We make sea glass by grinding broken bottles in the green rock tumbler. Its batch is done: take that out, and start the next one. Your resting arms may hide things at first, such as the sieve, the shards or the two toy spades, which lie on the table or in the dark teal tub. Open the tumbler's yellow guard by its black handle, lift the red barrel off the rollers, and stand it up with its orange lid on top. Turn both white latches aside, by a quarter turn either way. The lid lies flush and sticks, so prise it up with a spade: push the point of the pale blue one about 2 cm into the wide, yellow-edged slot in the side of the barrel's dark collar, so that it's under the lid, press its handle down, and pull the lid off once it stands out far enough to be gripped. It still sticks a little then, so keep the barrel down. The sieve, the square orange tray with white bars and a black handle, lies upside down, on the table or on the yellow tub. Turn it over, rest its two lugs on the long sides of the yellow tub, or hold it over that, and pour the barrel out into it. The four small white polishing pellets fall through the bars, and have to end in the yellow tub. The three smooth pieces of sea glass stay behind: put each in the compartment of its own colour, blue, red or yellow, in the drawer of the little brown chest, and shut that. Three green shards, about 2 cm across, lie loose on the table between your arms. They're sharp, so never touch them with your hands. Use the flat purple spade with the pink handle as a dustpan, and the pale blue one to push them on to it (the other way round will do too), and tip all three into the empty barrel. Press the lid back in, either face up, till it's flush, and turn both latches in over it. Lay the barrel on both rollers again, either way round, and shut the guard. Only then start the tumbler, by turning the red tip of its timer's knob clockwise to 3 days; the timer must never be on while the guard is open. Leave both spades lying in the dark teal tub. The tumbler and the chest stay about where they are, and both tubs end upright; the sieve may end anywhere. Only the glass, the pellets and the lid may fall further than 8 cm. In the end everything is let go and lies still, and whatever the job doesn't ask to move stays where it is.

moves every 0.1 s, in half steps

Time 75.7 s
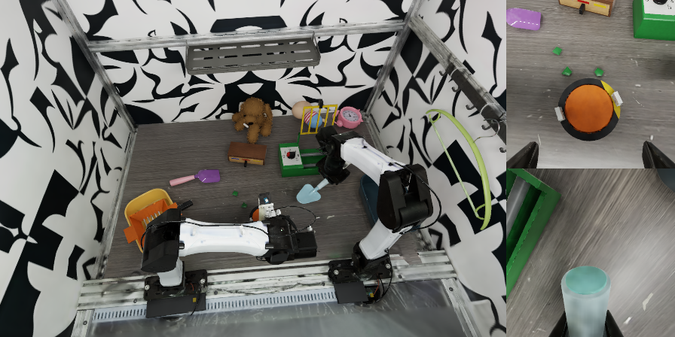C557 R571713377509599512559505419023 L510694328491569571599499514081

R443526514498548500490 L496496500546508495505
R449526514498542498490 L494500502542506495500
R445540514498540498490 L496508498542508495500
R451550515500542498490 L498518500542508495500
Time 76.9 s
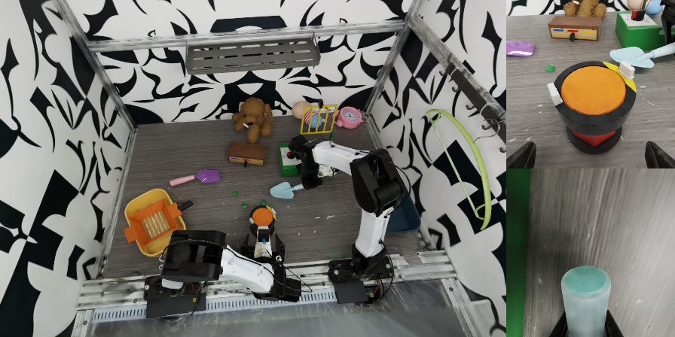C557 R554727379510599509528506404023 L507714323499535594600503500085

R504532500496502494490 L500530500518504495500
R504530500496502494490 L500522502516504495500
R506528498496502494490 L498516502514504495500
R506528496496502494490 L498512502514504495500
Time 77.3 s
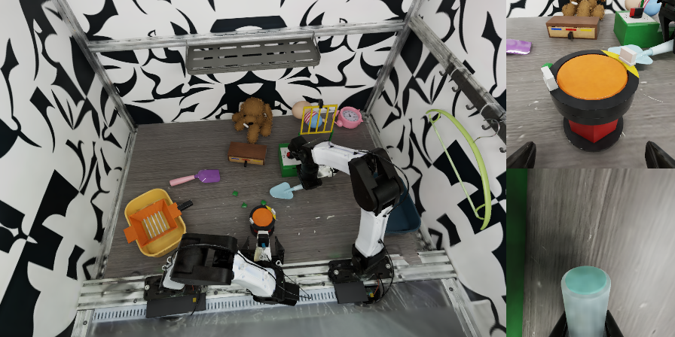C557 R554728380510599510527507404023 L507719323500532595600503499085

R506526496494502494490 L498508502512504495500
R506530496494502494490 L496504502512502497500
R506532498496502494490 L496498502510502497500
R506534498496502494490 L496498504510502499500
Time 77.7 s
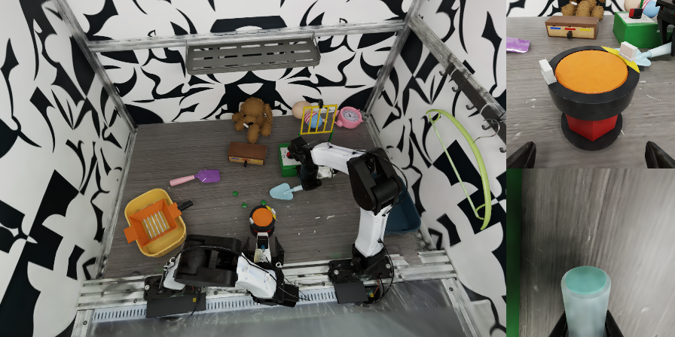C557 R554730380510599509527506404023 L507720323501530595600501499085

R506530496496500494490 L496494504510502501500
R506526498496500494490 L496494504508502501500
R506522498496500494490 L494496502508502501500
R506522498496500494490 L494498502
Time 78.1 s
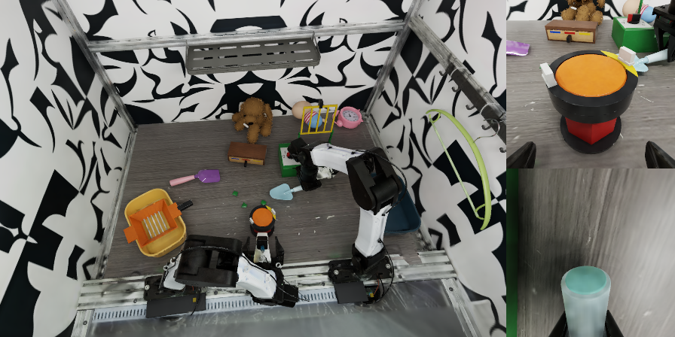C557 R554731380510599510527507404023 L507719323502527596600500498085

R506522496494500494490 L494500502
R506522496494500494490 L496500502
R506516496496500494490
R504506498
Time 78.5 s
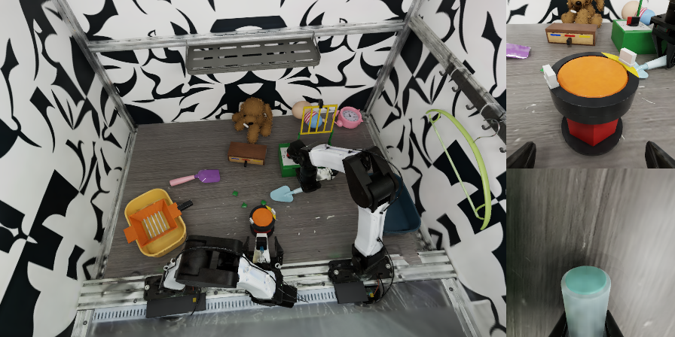C557 R555733379512599507527504404023 L507719323502526597600500498085

hold
hold
R502500500500500498528 L501512520498496502500
R502500500500500500528 L503524540498492500500
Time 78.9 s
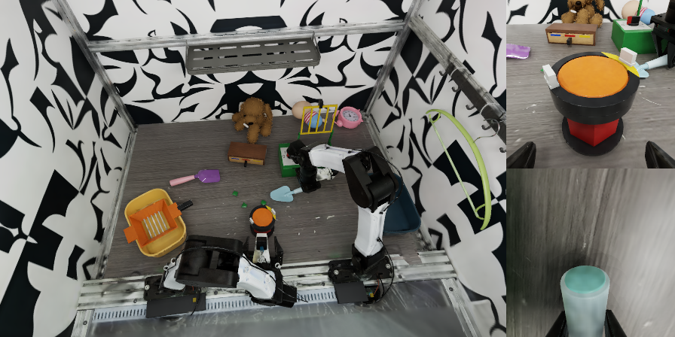C557 R555733379512599508527504404038 L506720324501526597600501498085

R502500500500500500523 L506530553498492500500
L510530555498492498500
R498470498 L517526545
R494440496 L521522540
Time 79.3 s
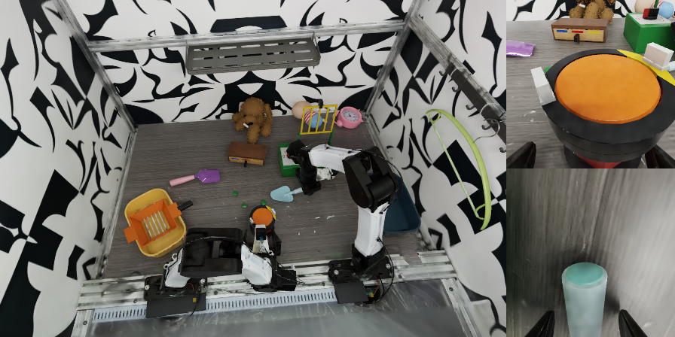C557 R555733379513599507527503404049 L505725332495527596600504504085

R494434496 L520516529500502494500
R492420501506486502500 L522512532503504492500
R496418500508472503500 L522512536503502492500
R500426498510458503500 L518508529503502492500
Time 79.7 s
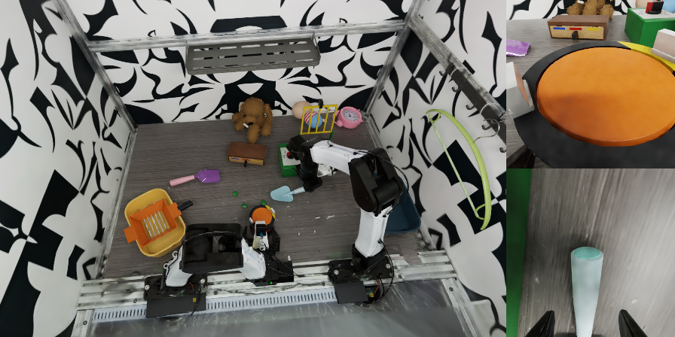C557 R555725379513599509533504406049 L505728337496527596600504503085

R500434502510448503500 L523500520501502492500
R502446504512442503500 L521496510501502492500
R504458502510438503500 L518496505501502492500
R506468500510438501500 L514496505501500492500
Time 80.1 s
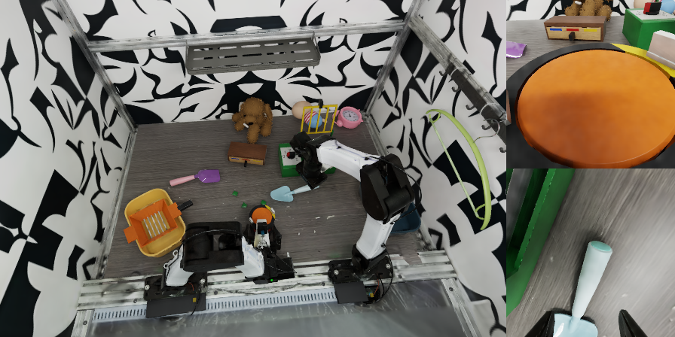C557 R555718379509598516556508417049 L506728338497526596600504502085

R502470506512438503500 L512498505501500492500
R499472510514438505500 L510498505500500494500
R499472512514438507500 L508498505
R497474514513438509500 L504500502
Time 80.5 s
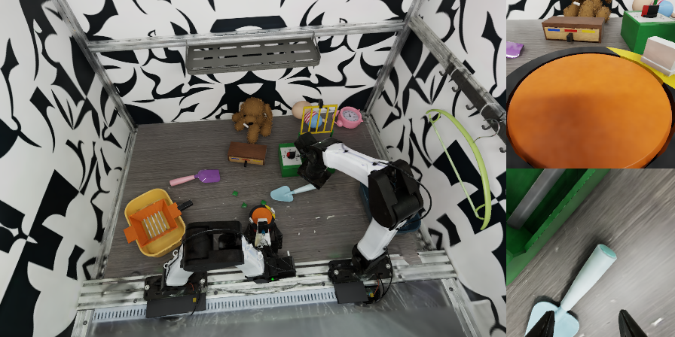C557 R556716379504598521577510437049 L507728338497526596600502502085

R495474514513436509500
R493476514515436509500
R491476511515436509500
R491476511515436511500
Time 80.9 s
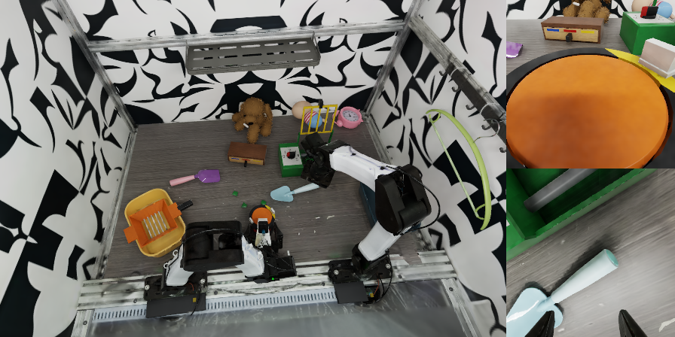C557 R557716379498597523591512461049 L507727339497526597600501502085

R489476515515436511500
R489478515517436511500
R489478513517434511500
R487478511517434511500
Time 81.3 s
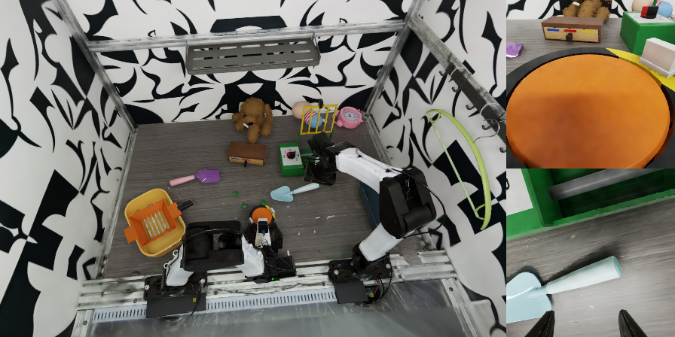C557 R558716379490597524598514487049 L507728339497526597600502502085

R487476513519434511500
R487476513519434511500
R487478511519434511500
R487476513519434513500
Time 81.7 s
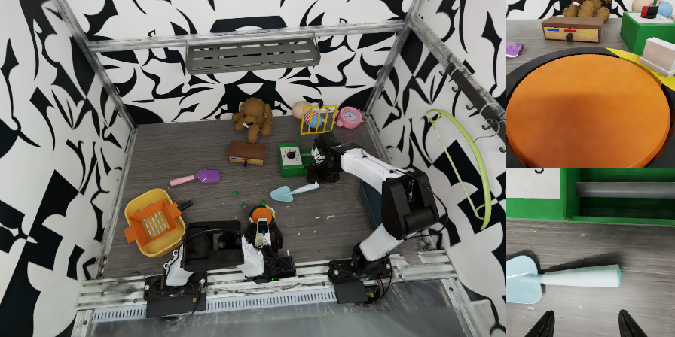C557 R558715380482596523598515516049 L507728339497526597600502502085

R485476511519434513500
R485476511519434513500
R485478509519432513500
R485478509519432513500
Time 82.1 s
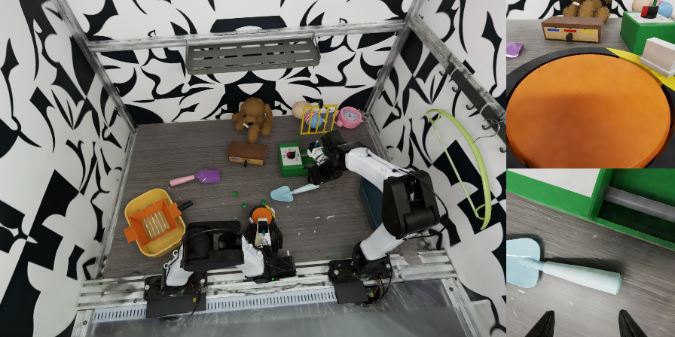C557 R558715381473594521589516543049 L507728339497526597600502502085

R485480509517434513500
R485482507515434513500
R485484509515434513500
R485482511517434513500
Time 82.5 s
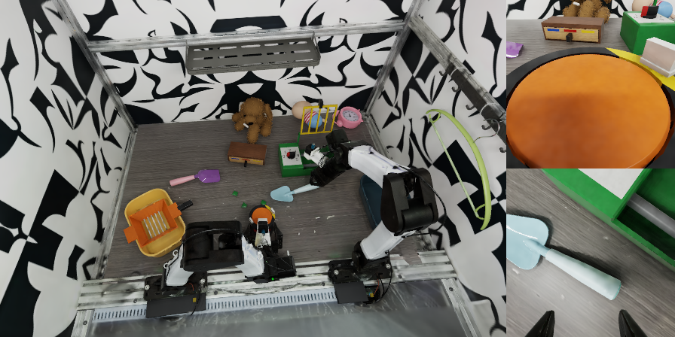C557 R559715380467593515573515567049 L507728339497526597600502502085

R485480511517432513500
R485482511517432513500
R485484509515434515500
R486486505513434515500
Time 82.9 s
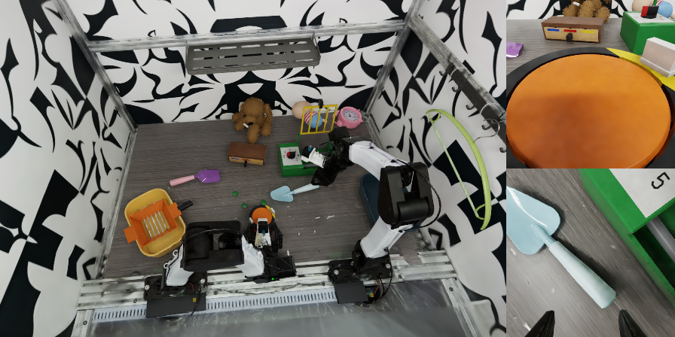C557 R558716381462592509550512586049 L507728339497526597600502502085

R488486505513436515500
R488486503513436515500
R490486503513436515500
R490490501513436517500
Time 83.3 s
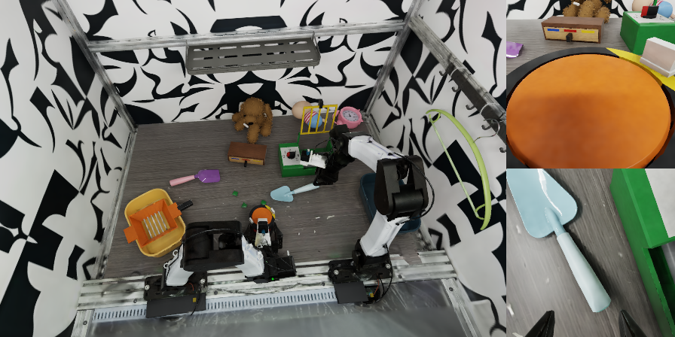C557 R558717382460592501523509597049 L507728339497526597600502502085

R490492501513436517500
R490496497511436517500
R490496497511438517500
R490492497509454517500
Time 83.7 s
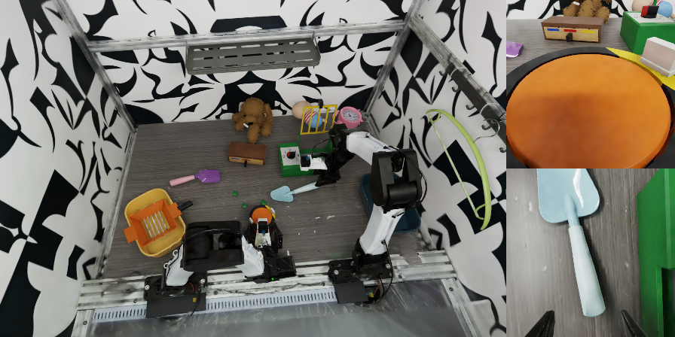C557 R559719382460591493494505600049 L507728339497526596600502502085

R490492497507458515500
R492492497507460515500
R490490501505470514500
R490490499503480514500
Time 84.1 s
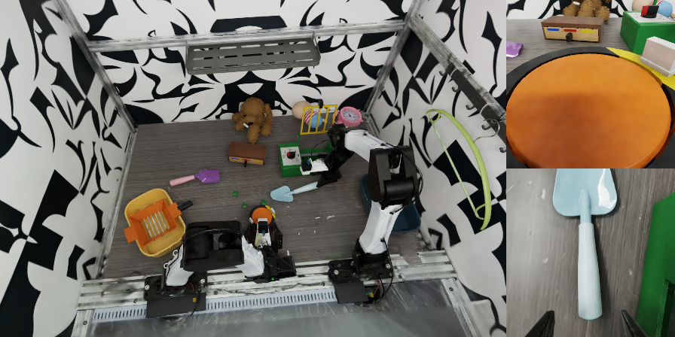C557 R559720381461591488477502597049 L507728339497526596600502502085

R490486497501490514500
R490484499499494514500
R490484501499496514500
R490484501497498512500
